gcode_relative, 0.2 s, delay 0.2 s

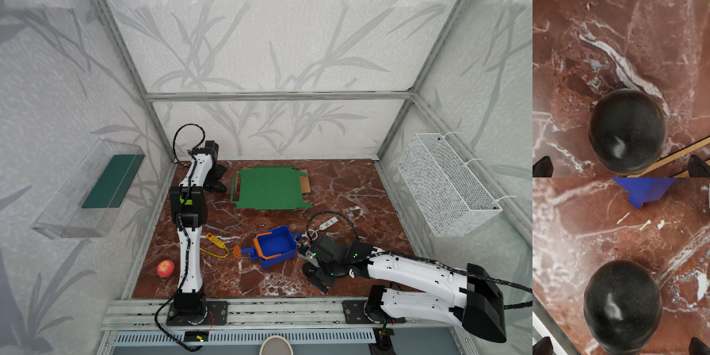R 117 -121 63, 16 24 -96, 84 -55 0, 94. L 523 305 67, 21 6 -98, 91 -38 17, 94. Camera -133 63 882, 65 0 -76, -1 -100 -1

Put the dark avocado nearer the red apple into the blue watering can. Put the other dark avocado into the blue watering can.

T1 G91 G1 X0.6 Y1.2 Z-3.1 A0.0 B-0.3 C-0.2 S93.6
T2 G91 G1 X0.6 Y0.2 Z-4.7 A0.0 B0.1 C0.0 S93.6
